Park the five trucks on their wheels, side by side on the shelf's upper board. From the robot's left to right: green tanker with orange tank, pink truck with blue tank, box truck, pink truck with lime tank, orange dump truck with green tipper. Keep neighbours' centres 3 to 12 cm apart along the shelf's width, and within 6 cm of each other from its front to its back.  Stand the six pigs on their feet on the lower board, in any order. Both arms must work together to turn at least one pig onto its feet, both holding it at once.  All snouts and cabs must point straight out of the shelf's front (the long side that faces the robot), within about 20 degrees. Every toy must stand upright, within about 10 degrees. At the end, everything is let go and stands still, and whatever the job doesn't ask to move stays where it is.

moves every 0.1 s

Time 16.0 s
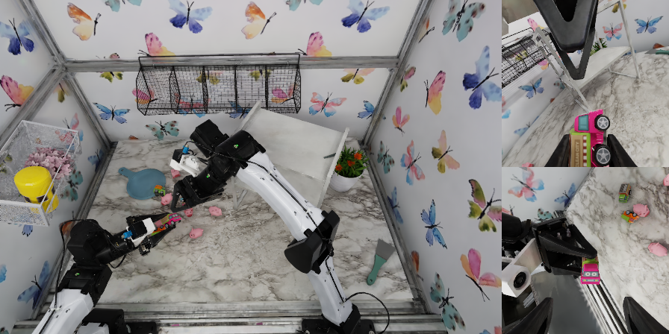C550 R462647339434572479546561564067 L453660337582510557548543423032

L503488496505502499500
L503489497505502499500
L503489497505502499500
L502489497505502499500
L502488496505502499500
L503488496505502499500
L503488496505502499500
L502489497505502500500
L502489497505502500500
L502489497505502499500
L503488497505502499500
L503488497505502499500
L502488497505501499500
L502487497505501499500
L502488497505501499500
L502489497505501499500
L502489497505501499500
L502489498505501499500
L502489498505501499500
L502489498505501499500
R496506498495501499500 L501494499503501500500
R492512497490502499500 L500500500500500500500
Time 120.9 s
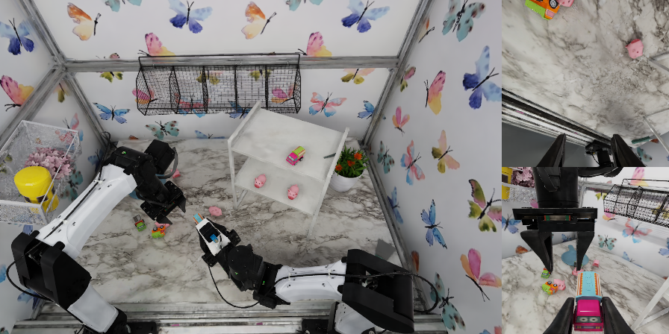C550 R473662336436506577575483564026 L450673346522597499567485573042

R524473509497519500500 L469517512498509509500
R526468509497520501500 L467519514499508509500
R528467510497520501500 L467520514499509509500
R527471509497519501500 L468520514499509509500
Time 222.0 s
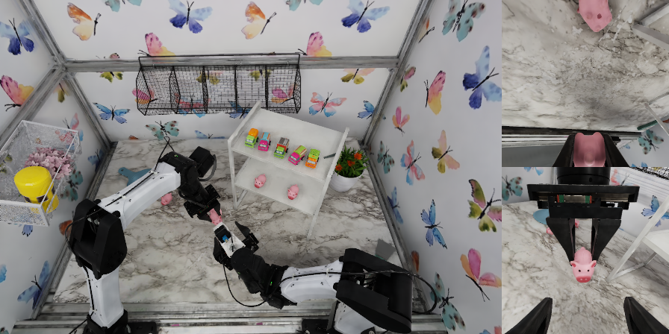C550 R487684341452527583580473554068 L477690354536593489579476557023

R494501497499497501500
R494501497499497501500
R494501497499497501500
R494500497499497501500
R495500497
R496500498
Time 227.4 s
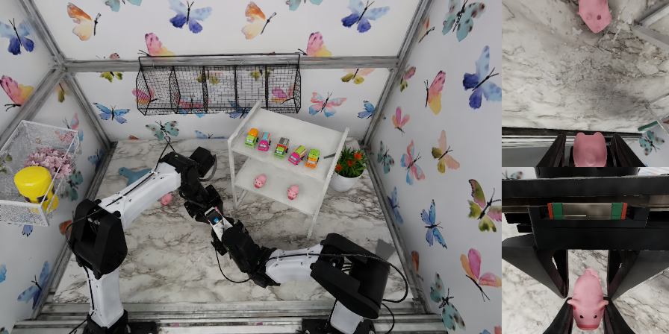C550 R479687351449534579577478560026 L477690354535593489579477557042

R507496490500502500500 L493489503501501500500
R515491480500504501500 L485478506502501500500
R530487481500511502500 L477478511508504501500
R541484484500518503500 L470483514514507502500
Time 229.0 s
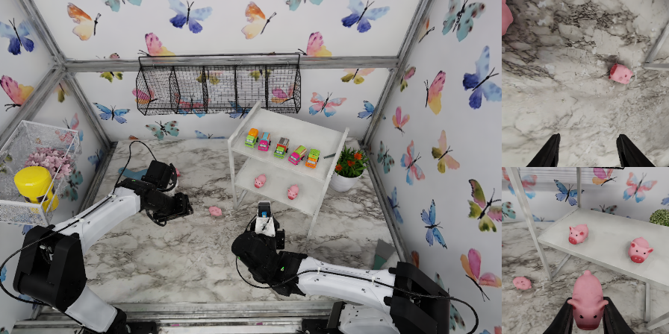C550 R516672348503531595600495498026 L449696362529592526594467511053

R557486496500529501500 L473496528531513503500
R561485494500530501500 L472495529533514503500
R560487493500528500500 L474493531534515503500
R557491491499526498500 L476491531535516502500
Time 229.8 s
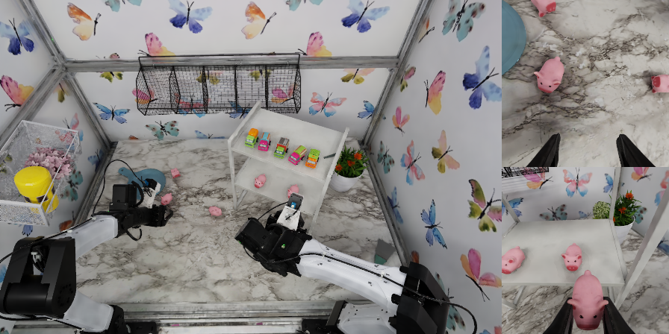C550 R536667348536537586591504460026 L429706370534574558594477474053

R513495495501503493500 L487483527531514503500
R512495496501503493500 L490485523528513503500
R512495496501503493500 L492484520526512502500
R511494496501502493500 L489487518524511502500
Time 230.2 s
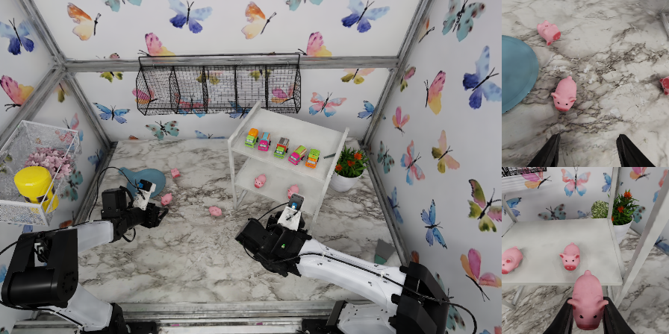C550 R537667348537537585591504459026 L425706374538565566591485462053

R511494497501502493500 L490488516521509502500
R511494497501502493500 L493487514519509502500
R511494497501502493500 L495486512518508502500
R511494497501502493500 L494487511516507501500
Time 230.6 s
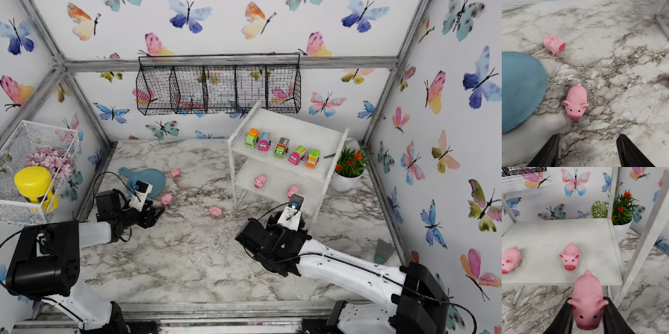C550 R537667348537537585591504459026 L421707377542557571588492454053

R511494497501502493500 L493489509515506501500
R511494497501502493500 L493490509515506501500
R510494497501502494500 L495489507513505501500
R507495497501501495500 L498488506511504501500
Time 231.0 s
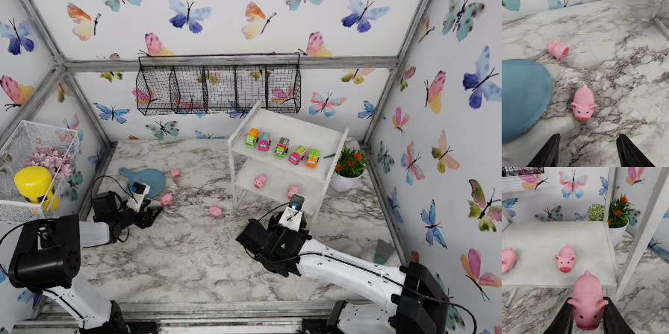C550 R538667347539535585591500458026 L419707378545552573587495450053

R505496498501501497500 L500487505509503501500
R503497499 L500488504508502500500
R502497499 L500489503507502500500
R501498499 L500490503507501500500
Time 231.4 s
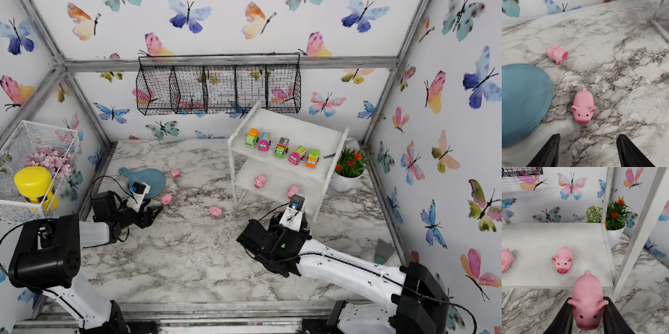C550 R539666347540534585590499457026 L419707378545551573586497449053

R501498499 L499490503506501500500
R501498499 L499490503506501500500
R501498499 L499490503506501500500
R500498499 L499490503506501500500
R500498499 L499490503506501500500
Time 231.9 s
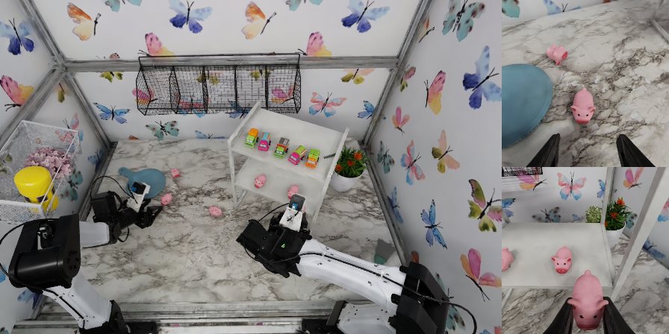C550 R539666347541534585590498457026 L419707378545551573586497449053

R500498500 L499490503506501500500
L499490503506501500500
L499491503506501500500
L499493502504500500500
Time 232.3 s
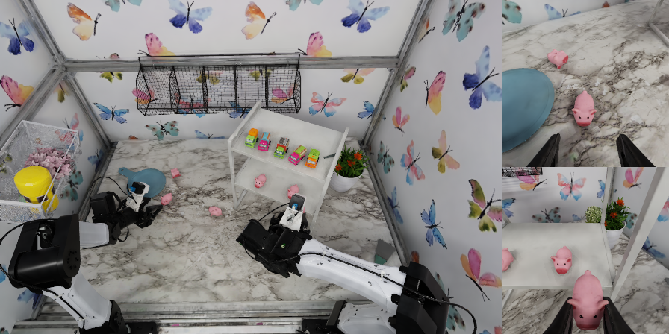C550 R539666347541534585590498457026 L419705379546548575586499448053

L500495502
L500496501
L500497501
L500497500
L500497500
L500497501
L500497501
L500497501
L500497501
L500497501
L500497501
R505500507 L504505507501501500500
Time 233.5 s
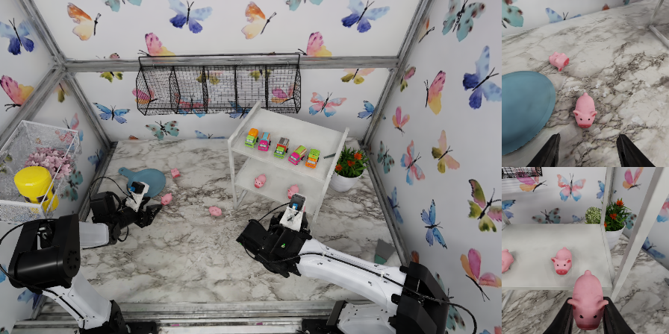C550 R539666347541533585590499457026 L419705379546547575586500448053

R509501515501500500500 L508514513
R514506523502499500500 L512522518
R513512525500497498500 L512522521
R504513521499495499500 L507510522
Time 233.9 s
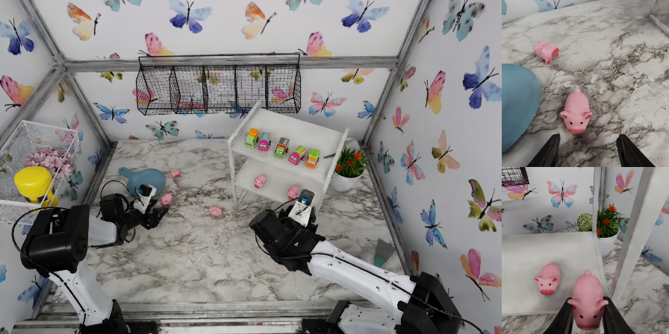C550 R546666352545530584588501453026 L423713380549549572584497446053

R496512520499493500500 L503503522503498501500
R494513517499493501500 L501502520503497501500
R496516515499493500500 L502505517502498501500
R497515513498494500500 L502508513
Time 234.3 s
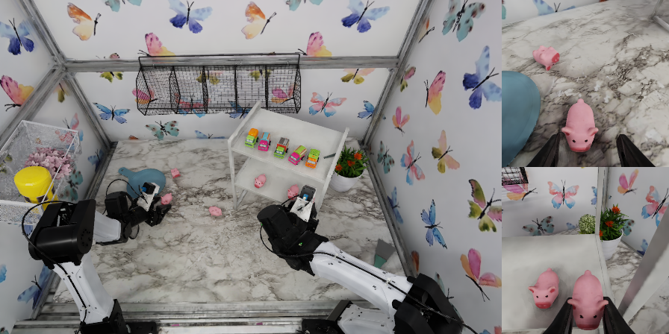C550 R547668357544529585589501454026 L424714385548547574584499445053

R495513510498494500500 L500505511
R493512508498494501500 L500502511
R494516506498495500500 L500502511
R495520505497495500500 L501504511
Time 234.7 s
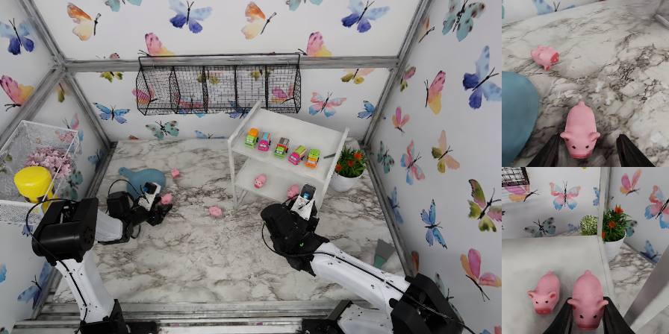C550 R548669359543528586589502455026 L424715386548547574584500445053

R495521505497495500500 L501506511
R495518505497495500500 L500505510
R495515504497496500500 L500502509
R494512503497496500500 L499501508
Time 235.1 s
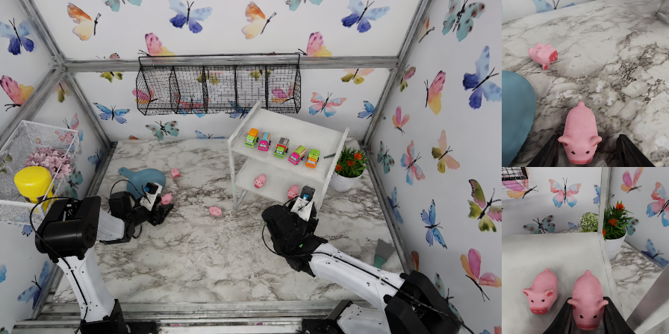C550 R548672360543528586589502455026 L425717387548547574584499445053

R495512502497496500500 L499501508
R495511502497496500500 L499501508
R495511502497496500500 L499501507
R495511502497496500500 L499501507
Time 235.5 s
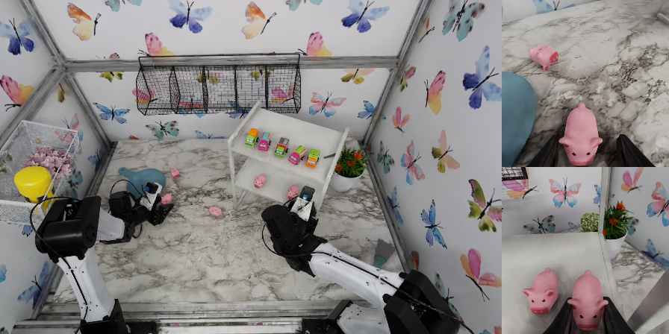C550 R548672360543528586589502455026 L425717387548547574584500445053

R495511501497496500500 L499501507
R495511501497496500500 L499502507
R495511501497496500500 L499501507
R495511501497496500500 L499501507
R495511501497496500500 L499501507
R496510501497496500500 L499501507
R497507501497497500500 L499502507
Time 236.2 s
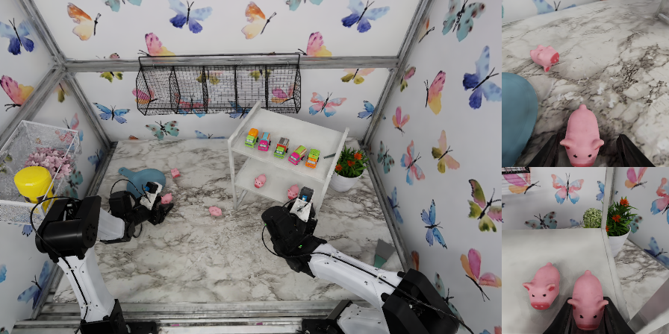C550 R547674360541530586590501457026 L425717388548547574584500446053

R498504501 L500502505
R499502501 L499502502
L499502501
hold
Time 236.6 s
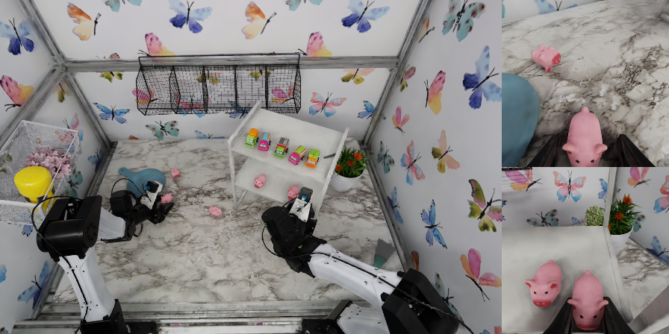C550 R547674360540531586591501458026 L425717388547547574584500446053

hold
hold
hold
hold
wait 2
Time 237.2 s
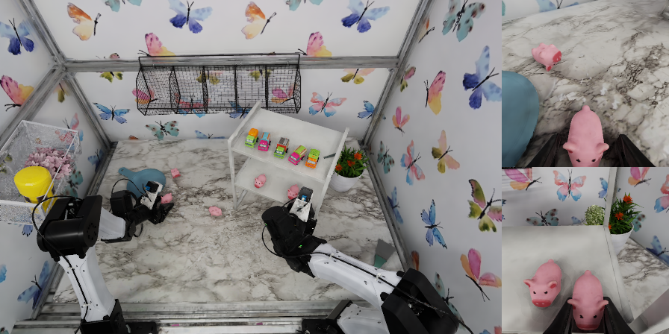C550 R547675360540531586591501458026 L425717388547548574585500447053

hold
hold
R500499500500500499514 L501499501500500500468
R500499500500500499512 L501499501500500500468
R500499500501500500507 L501500500500500500482
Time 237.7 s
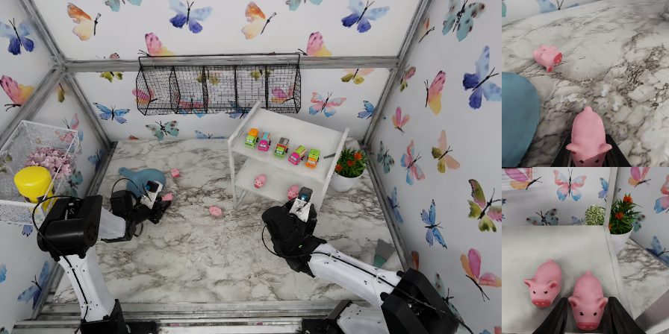C550 R547675360540531586591500458038 L425717389547547575585500447026

hold
hold
hold
L500500499500500500506
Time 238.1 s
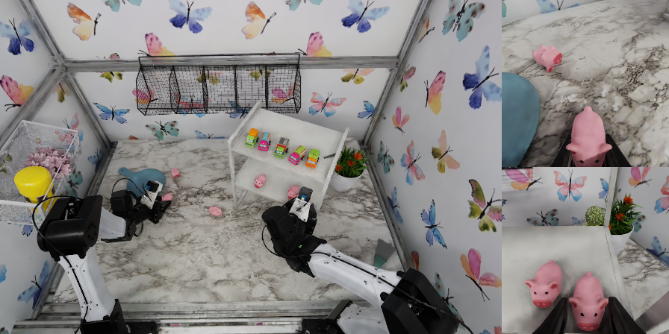C550 R546674360539531587591500458038 L425717389547547575585500447026

hold
hold
hold
hold
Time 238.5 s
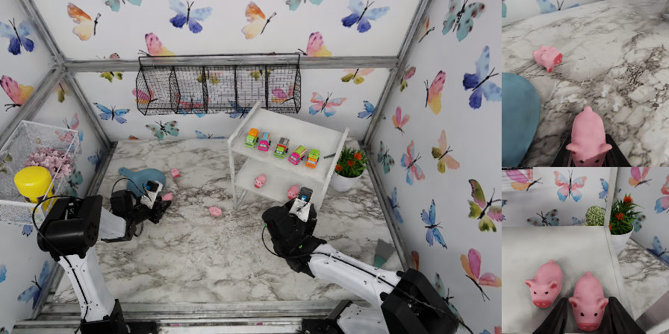C550 R546675360539531587591501458038 L425717389547547575585500447026

hold
R494496490 L496488496
R488493480 L493476493
R486489469 L498464485
R487483465501501501500 L504455479
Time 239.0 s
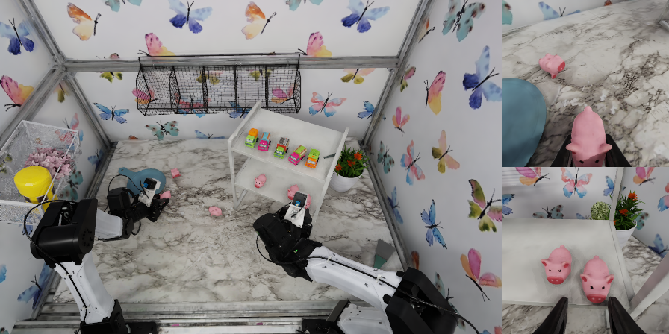C550 R542675356537532587592499461038 L424713388546547575585500448026

R493482464502503501500 L509459474
R502487468501501499500 L518473470498500499500
R508492472500498498500 L525484466496500498500
R512495476500496498500 L529490465495499498500
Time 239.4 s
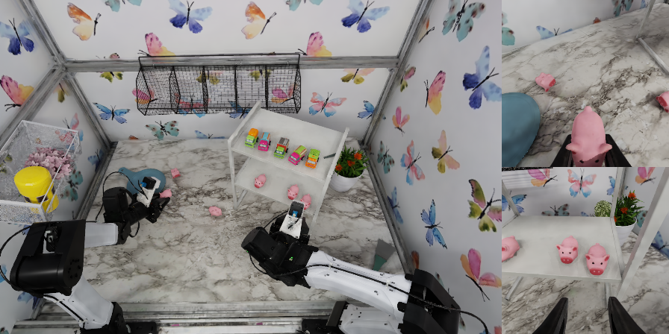C550 R538672347533533589594501465038 L429699381547544576584503446026

R514497480500493498500 L528488468497498498500
R514501484500490497500 L527485471499497499500
R513503488499487496500 L526485472499497499500
R508502490498484497500 L526486474499496499500
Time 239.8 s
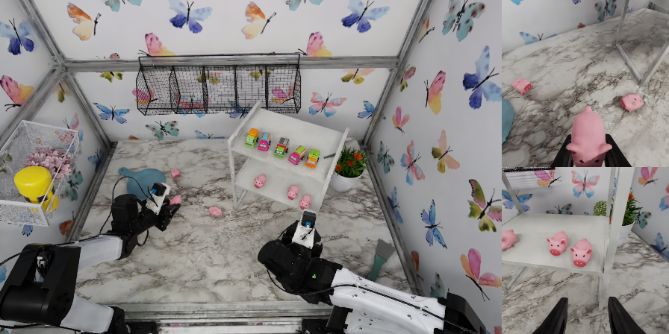C550 R544672340524531592597502474038 L442694371550543575583501444026

R504502492497483498500 L526486476499495499500
R501503492497482498500 L525487476499495499500
R501505492497482497500 L525487479498494499500
R500506492497481497500 L525487482498494499500
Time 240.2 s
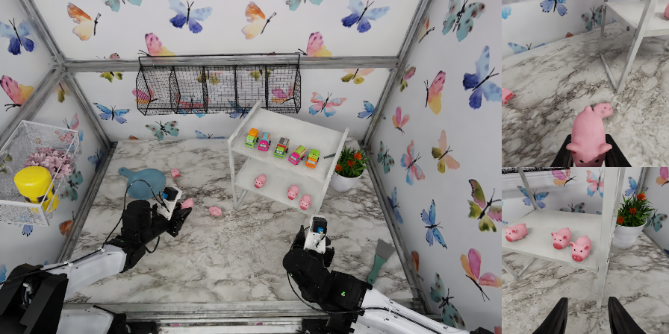C550 R547672337509531594599504489038 L455688364551541576583501444026

R500507492496481496500 L525487485498494500500
R499506492496482497500 L526485491499493500500
R497506491496482497500 L527479497501493499500
R496509491496482496500 L528474501502493498500
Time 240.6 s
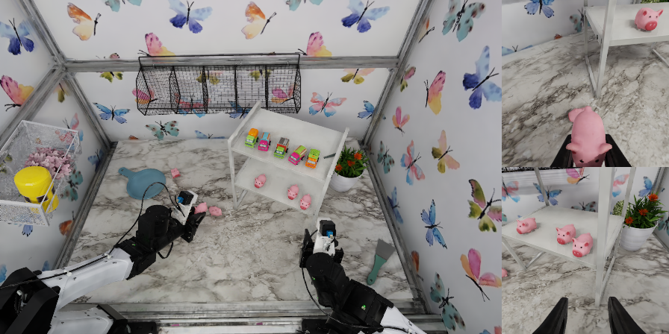C550 R550672335497531595600504502038 L467684359551541575582501443026

R495509492496486496500 L528473506502493498500
R493508495496489496500 L529477510501493499500
R491507496496492497500 L529480511501493500500
R493505497497494498500 L529481513501494500500
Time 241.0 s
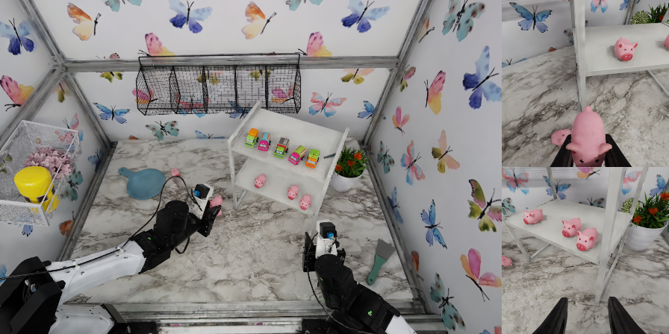C550 R549673334491533594600501509038 L480677361551539577583500445026

R495503498498496499500 L528481515501494500500
R497502498498497499500 L525481516501495500500
R497502498 L518485512501495500500
R497502498 L513488510501496500500
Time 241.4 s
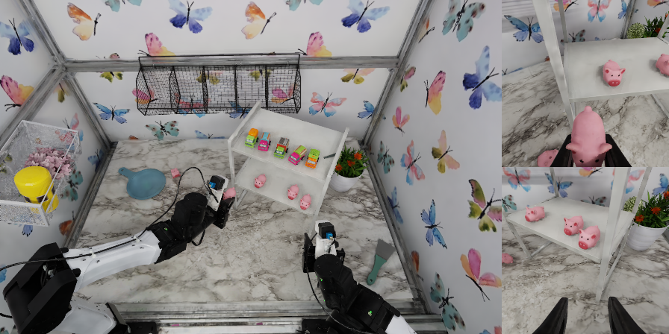C550 R549674334490534593599500510038 L489672365549537579585500447026

R497501499 L510490509500496501500
R497501499 L510490509
R497501499 L509490508
R497501499 L507492506501498500500
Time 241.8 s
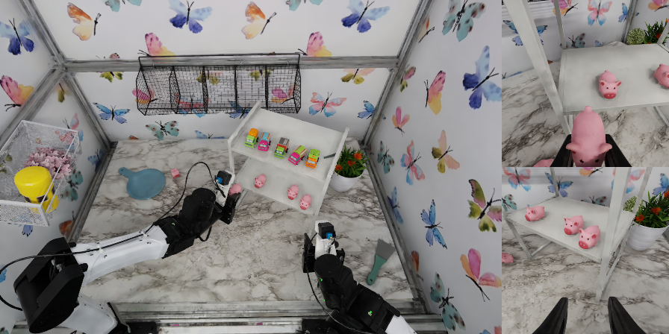C550 R549674334490534593599500511038 L493670367548537580585501448026

R498501499 L505494505
R497501499 L505494505
R497501499 L506491506
R497501499 L507490506
